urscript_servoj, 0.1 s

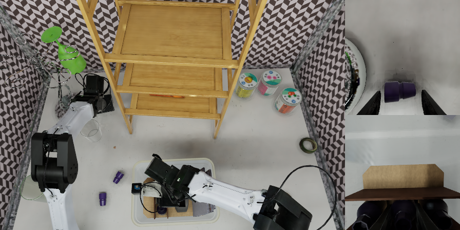R joints 58 103 68 -38 -10 -31, 176 40 58, 0 34 -94, 100 2 0, 33. L joints -5 130 98 -28 -8 -14, 549 285 30, 49 10 -86, 20 -98 0, 56. Camera 15 -3 941, 47 0 -88, -2 -100 -1
servoj([1.0205, 1.7952, 1.1891, -0.6574, -0.1760, -0.5450]) # right
rq_move(165) # right
servoj([-0.0863, 2.2705, 1.7167, -0.4889, -0.1462, -0.2522]) # left
rq_move(104) # left

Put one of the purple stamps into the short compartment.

servoj([1.0197, 1.7890, 1.1880, -0.6638, -0.1797, -0.5452]) # right
rq_move(173) # right
servoj([-0.0871, 2.2995, 1.7262, -0.4707, -0.1621, -0.2628]) # left
rq_move(123) # left
